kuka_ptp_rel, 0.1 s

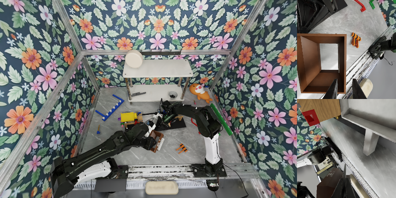R joints 33 121 83 -50 -60 20, 252 23 91, -47 73 -50, -4 -58 -81, 5. L joints -56 56 44 -36 14 -33, 128 47 185, 17 -66 -73, -53 -68 50, 25. Camera -125 84 908, 63 -1 -78, -2 -100 0

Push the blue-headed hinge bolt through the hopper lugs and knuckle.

R: PTP_REL {A1 -0.28, A2 -0.64, A3 -0.28, A4 0.08, A5 0.15, A6 -0.01}
R: GRIP(0.0)
L: PTP_REL {A1 -0.01, A2 -0.01, A3 -0.02, A4 -0.15, A5 0.12, A6 0.08}
L: GRIP(25.6)
